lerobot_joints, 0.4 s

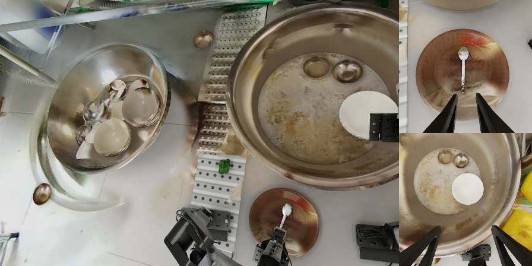R joints 16 77 99 -83 9 14, 279 -254 309, 47 -1 -88, -1 -100 0, 92. L joints -124 101 61 -60 -37 -110, -53 37 70, 60 -22 -77, -32 -95 3, 34. Camera 0 8 1059, 30 31 -90, 10 -95 -30
{"right_j1.pos": 15.9, "right_j2.pos": 77.4, "right_j3.pos": 98.7, "right_j4.pos": -83.4, "right_j5.pos": 8.6, "right_j6.pos": 14.5, "right_grip.pos": 100, "left_j1.pos": -123.9, "left_j2.pos": 100.5, "left_j3.pos": 60.5, "left_j4.pos": -60.3, "left_j5.pos": -37.5, "left_j6.pos": -109.7, "left_grip.pos": 37}

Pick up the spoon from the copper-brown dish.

{"right_j1.pos": 15.9, "right_j2.pos": 77.4, "right_j3.pos": 98.7, "right_j4.pos": -83.4, "right_j5.pos": 8.6, "right_j6.pos": 14.5, "right_grip.pos": 100, "left_j1.pos": -124.7, "left_j2.pos": 102.9, "left_j3.pos": 59.8, "left_j4.pos": -62.0, "left_j5.pos": -40.8, "left_j6.pos": -112.2, "left_grip.pos": 37}
